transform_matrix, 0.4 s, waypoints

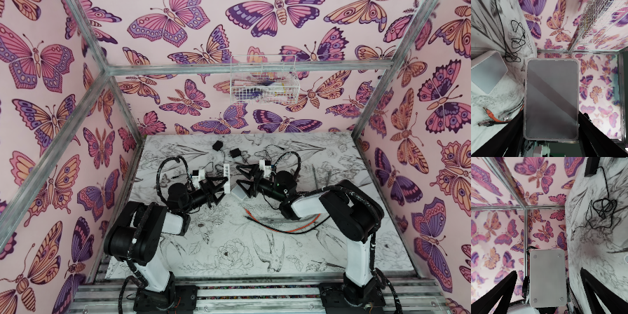R 381 53 163, 50 86 -3, -3 -1 -100, 93. L 339 108 165, 50 -87 -1, 2 0 100, 67. Camera -116 68 886, 63 0 -77, -2 -100 -1
right matrix: 0.864 -0.025 0.503 0.381 -0.503 -0.015 0.864 0.053 -0.014 -1.000 -0.025 0.163; gripper: 0.093
left matrix: 0.866 0.024 0.500 0.339 0.500 -0.003 -0.866 0.108 -0.019 1.000 -0.015 0.165; gripper: 0.067

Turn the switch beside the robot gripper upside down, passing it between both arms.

right matrix: 0.863 -0.018 0.504 0.381 -0.504 -0.008 0.863 0.053 -0.012 -1.000 -0.016 0.167; gripper: 0.089
left matrix: 0.861 0.024 0.508 0.327 0.508 -0.006 -0.861 0.067 -0.018 1.000 -0.017 0.164; gripper: 0.025
